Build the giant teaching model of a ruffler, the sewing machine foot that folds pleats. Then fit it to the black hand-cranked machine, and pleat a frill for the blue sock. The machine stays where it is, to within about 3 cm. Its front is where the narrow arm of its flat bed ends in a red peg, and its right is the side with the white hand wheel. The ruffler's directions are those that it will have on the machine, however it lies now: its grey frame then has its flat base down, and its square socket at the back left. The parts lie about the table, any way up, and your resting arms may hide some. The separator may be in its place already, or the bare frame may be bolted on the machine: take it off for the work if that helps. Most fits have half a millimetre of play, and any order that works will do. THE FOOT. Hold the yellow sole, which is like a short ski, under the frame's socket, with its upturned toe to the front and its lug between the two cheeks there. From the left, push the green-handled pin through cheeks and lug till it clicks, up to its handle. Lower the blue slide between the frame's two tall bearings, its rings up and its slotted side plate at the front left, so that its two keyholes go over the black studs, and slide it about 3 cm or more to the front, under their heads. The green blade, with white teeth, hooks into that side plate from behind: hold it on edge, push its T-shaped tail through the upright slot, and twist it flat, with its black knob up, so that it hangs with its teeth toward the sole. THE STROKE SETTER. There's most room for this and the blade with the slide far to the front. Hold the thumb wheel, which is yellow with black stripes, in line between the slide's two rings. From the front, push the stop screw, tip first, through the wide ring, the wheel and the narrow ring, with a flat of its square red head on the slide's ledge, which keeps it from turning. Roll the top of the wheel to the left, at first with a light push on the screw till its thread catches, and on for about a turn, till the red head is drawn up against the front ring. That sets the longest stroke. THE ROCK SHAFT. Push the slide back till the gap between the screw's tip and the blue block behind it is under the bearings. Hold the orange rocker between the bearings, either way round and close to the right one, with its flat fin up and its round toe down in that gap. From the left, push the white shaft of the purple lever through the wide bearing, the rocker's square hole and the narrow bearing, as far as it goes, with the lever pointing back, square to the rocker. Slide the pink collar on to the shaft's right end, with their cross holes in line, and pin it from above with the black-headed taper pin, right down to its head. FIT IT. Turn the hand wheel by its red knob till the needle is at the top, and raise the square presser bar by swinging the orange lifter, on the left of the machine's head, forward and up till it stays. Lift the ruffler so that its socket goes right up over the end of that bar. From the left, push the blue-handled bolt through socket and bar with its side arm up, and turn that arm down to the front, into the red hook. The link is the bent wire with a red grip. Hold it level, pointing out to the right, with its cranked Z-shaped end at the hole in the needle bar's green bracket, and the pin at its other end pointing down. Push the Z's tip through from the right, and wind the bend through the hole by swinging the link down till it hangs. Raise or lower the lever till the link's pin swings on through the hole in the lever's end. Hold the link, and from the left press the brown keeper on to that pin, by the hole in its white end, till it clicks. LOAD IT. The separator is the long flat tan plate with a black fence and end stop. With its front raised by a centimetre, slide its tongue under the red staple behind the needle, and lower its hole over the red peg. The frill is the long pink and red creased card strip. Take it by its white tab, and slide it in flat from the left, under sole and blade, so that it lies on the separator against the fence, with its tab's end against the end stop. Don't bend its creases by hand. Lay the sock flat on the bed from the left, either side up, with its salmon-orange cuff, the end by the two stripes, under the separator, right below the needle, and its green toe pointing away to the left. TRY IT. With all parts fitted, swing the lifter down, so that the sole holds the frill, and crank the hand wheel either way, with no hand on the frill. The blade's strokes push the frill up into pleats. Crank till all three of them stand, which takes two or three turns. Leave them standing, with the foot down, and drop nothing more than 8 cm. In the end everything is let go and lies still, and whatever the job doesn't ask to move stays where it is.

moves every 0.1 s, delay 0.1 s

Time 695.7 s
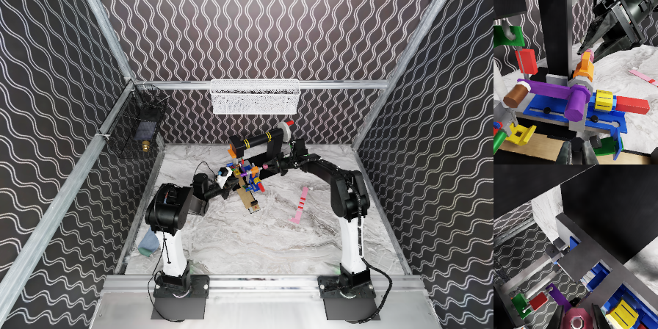C550 R522698409419553527529575441022 L489698389580519557558498419010

L501489504507501499491
L501494501504500499491
L501498500
hold
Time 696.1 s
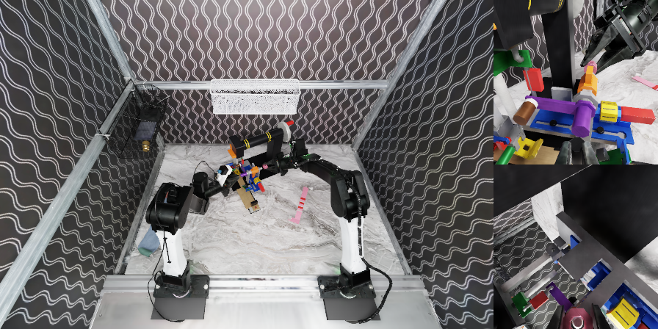C550 R522698409419552527529575441022 L489695390580514558558503419010

R501501499
hold
L500502499
L500502499
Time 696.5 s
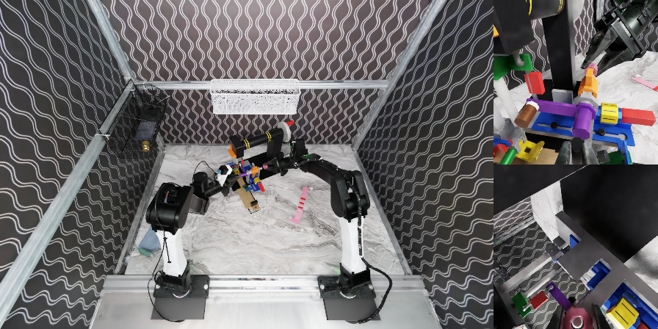C550 R522698409419553526529575441022 L489694390580513558558504419010

L500502499
L500502499
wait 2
R499500499 L502502500
R498499499 L504502501
R498499499500500499490 L505502501499501500491
R497498499 L505501503
R497498499 L504500504
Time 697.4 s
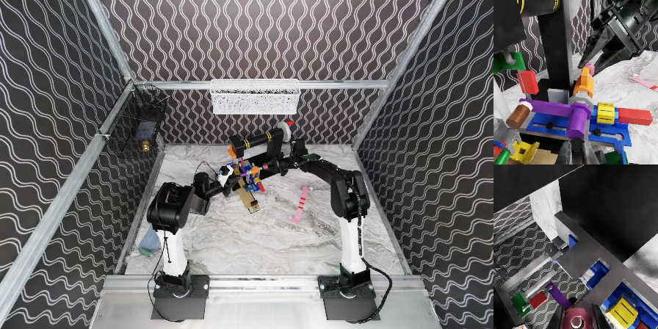C550 R522698408419553526529574440022 L490695390581514557557503418010

R497497500 L504498505
R497498500 L504498504
R497498500 L503497505500500500491
R497498500 L503497505
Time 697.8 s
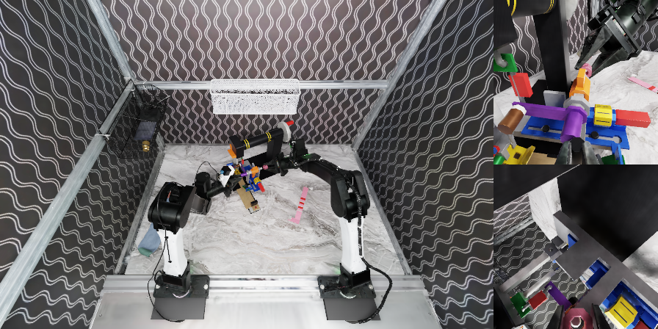C550 R522698408419553526529574440022 L492695390582514556556503417010

R497498500 L503498506
R497498500 L503499505
R499498501 L503499505500499500491
L502500504
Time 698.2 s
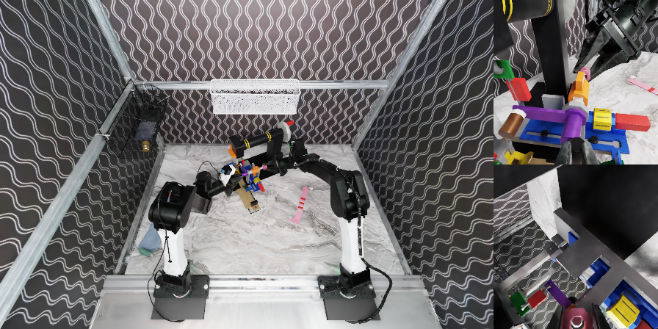C550 R521698408419553525530574440022 L493694390582513555555504417010

R501500501 L501499505
R501501501 L501499505
L501499504
L501499504
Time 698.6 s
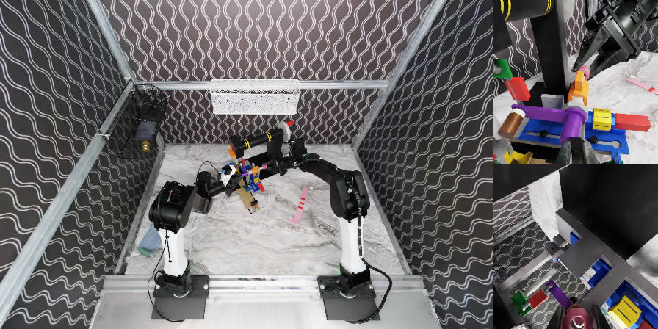C550 R521697408419553526530574440022 L493695390582513555555504417010

L501498504
L501498504
L501498504
L501498503
L501498503
L501498503
L501498503
L501498503
L501498503
L501499503
L501498503
R500502499 L501498503
R499502499 L501498503
R499502499 L501498503
R498502498 L501499503
R497502498 L501499503
R496502497 L501498503
R495502497 L501498503
R495502497 L501498503
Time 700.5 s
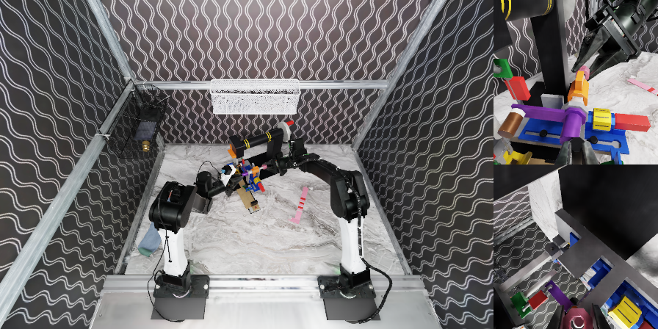C550 R521697408420554526530574440022 L493695390582513555555503417010

R494501496 L501499503
R493501496 L501498503
R492500495500498501490 L501498503
R492500495 L501498503
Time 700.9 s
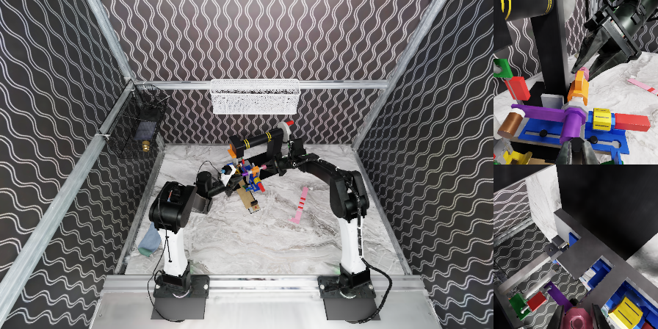C550 R520698408420554526530574439022 L493695390582513555555503417010

R491500495 L501499503
R492500495 L501498503
R493500496 L501498503
R493500495 L501498503
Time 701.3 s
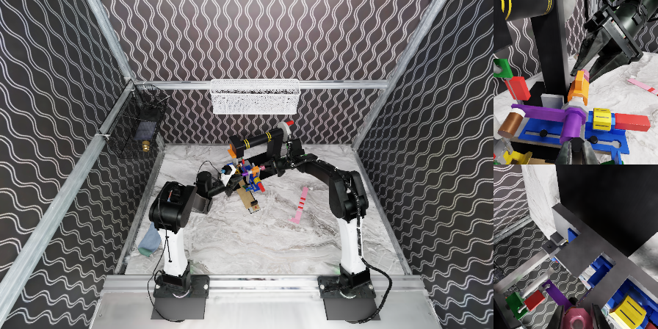C550 R518698407420554525531573439022 L493695390582513555556503417010

R492500495 L501498503
R494500496 L501498503
R496499497 L501498503
R498499498 L501498503
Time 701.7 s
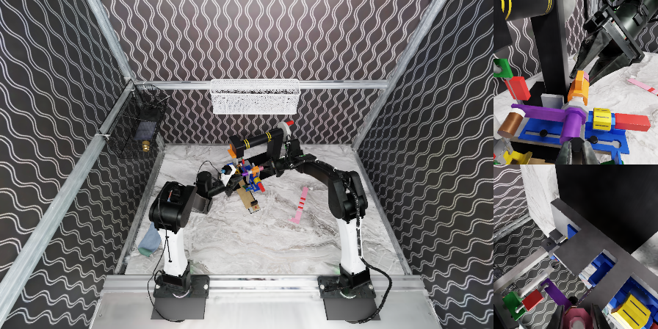C550 R517698406420554525531573439022 L493695390582514555556503417010

R498500498 L501498503
R498500498 L501498503
R498500498 L501498503
R498500498 L501498503
R498500498 L501498503
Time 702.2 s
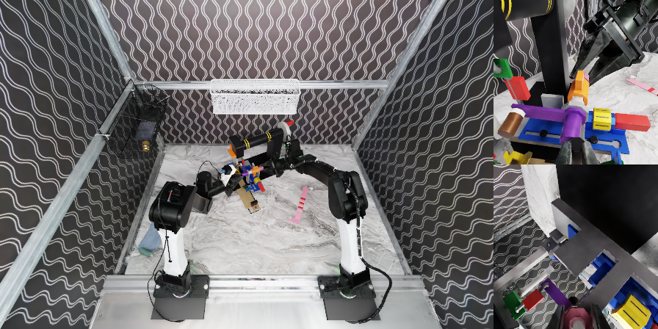C550 R517698406419554525530574440022 L493695390582514555556503417010

R498500498 L501498503
R499500498 L501498503
R499500498 L501498503
R498500498 L501499503
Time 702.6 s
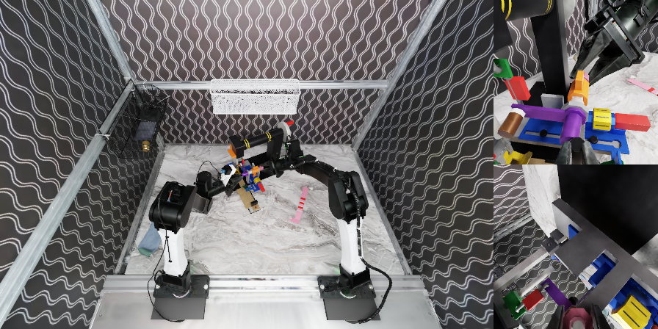C550 R517698406419553526530574440022 L493695390582514555556503417010

R499500498 L501498503
R499500498 L501498503
R499500498 L501498503
R499500499500499500514 L501498503
R499499499500499500514 L501498503
R499500498500499500512 L501499503
L501499503
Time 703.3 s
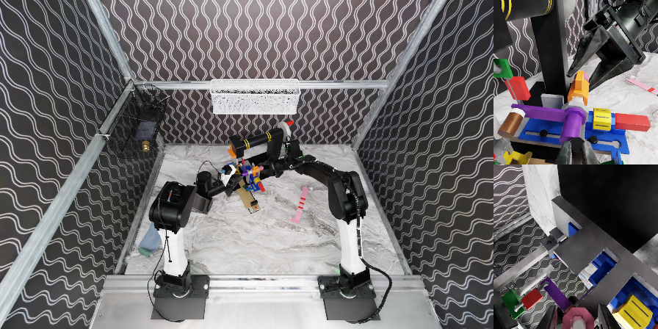C550 R516698405419553525531574440034 L493695390582513555555503417010

R503500501 L501499503
R503500501 L501498503
R505500502500501500506 L499498501
R508501503499501500506 L497497499
R510501505 L494497495
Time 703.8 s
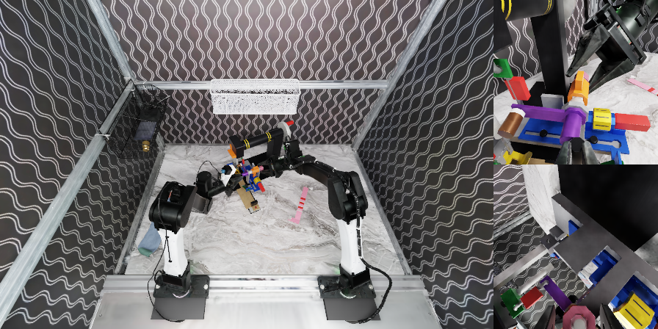C550 R515697405419553525531574441038 L493695390582513555555503417010

R512502506 L492496492500497501491
R515503507500501499513 L492496495498490502491
R516503508500501499513 L492495498496482503491
R519501507500500499507 L499485497497477503491
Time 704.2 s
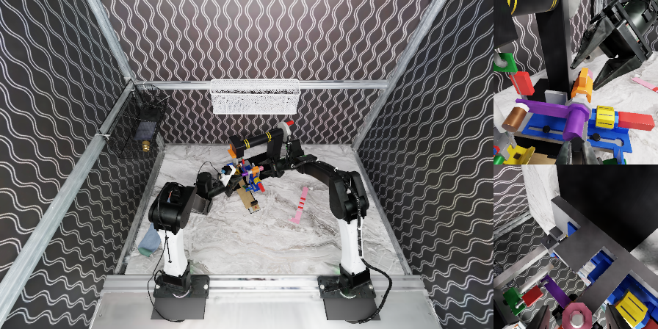C550 R518697406419553524531574440049 L493695390579515559560503420010

R521500507 L504477495498473502491
R524496506 L508469493500471501491
R526493506 L513461491503471500491
R522491506 L514459498505471499491
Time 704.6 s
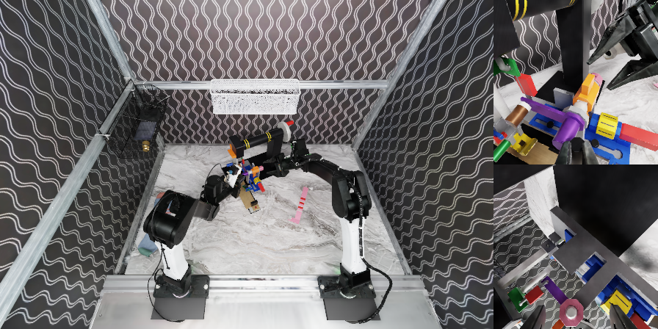C550 R524698407419554524531573440052 L498691388563521575576503435010

R518488507501502500500 L502467508504467500491
R511489506 L496475522503466499491
R506491504 L493480528503466499491
R503495503 L494488529502467499491
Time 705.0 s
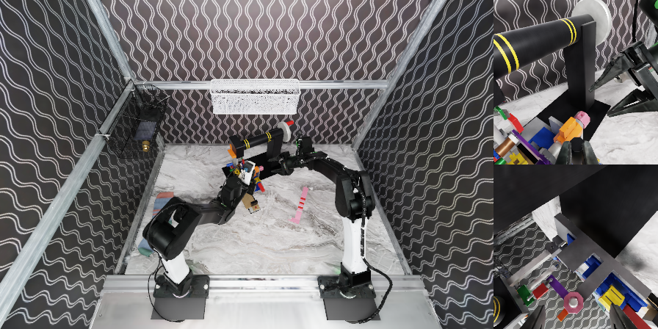C550 R529696408419553525530574440052 L507679389543515589589506455010

R503498503 L496498527500468500491
R503499503 L497502520500468500491
R503499503 L497500516501469499491
R503499504 L498500510502470498491
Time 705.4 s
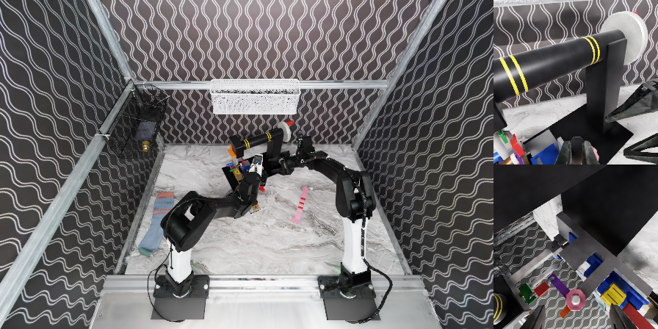C550 R529695408419553525530574440052 L513676397518512598598506482010

R503499504 L498501506503470498491
R502500503 L502504505502478498491
R501502501 L503507504501486499491
R500503500 L500507504500492500491
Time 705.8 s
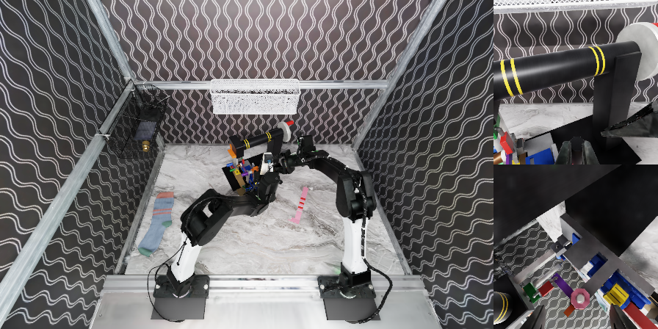C550 R530694409419553526529574440052 L519675398496507600600503504010

R499503500 L494509507500495501491
R500503500 L492510510500496501491
R500503500 L492509509
R499503500 L491507509
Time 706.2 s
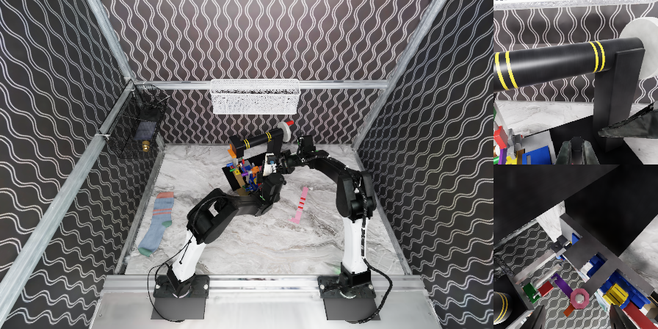C550 R530694408419553526529574440052 L520678400492507599600503508010

R500503500 L491505509
R500503500 L490504510
R499503500 L490504509
R500502500 L489506510
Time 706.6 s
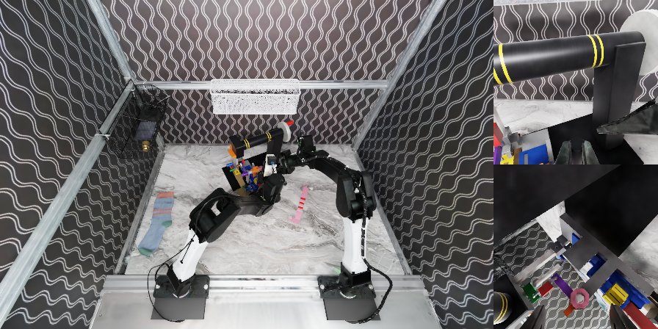C550 R530694408419553526530574440052 L521679400492507599600503508010

R500502500 L488506510499499501491
R500502500 L489505509
R499502500 L490503508
R500502500 L492503506
